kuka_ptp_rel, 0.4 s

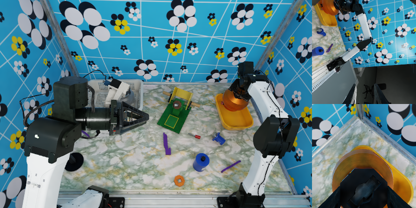R joints -3 116 111 -53 20 38, 505 -387 192, 48 -36 -80, -70 -71 -10, 66. L joints -15 63 105 -70 63 -48, 137 111 482, 15 -96 -23, -23 -26 94, 29. Camera -126 86 876, 62 -2 -78, -1 -100 2

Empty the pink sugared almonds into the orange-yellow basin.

R: PTP_REL {A1 -0.04, A2 1.21, A3 11.25, A4 -6.70, A5 -0.35, A6 -0.30}
R: GRIP(25.3)
L: PTP_REL {A1 3.95, A2 5.88, A3 1.92, A4 -10.21, A5 -0.16, A6 17.54}
L: GRIP(29.8)
